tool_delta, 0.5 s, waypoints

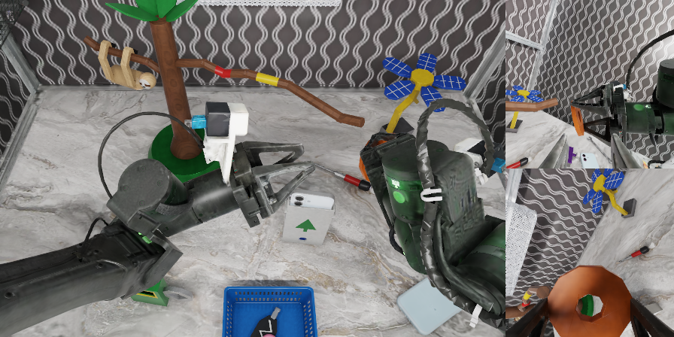R 193 434 313, 7 45 89, 46 77 -43, 76. L 63 391 285, 93 -24 29, 19 -37 -91, 40. Camera 714, 1 82 57, 100 -1 0

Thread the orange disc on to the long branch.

R494448464513514515460 L500500500500500500499
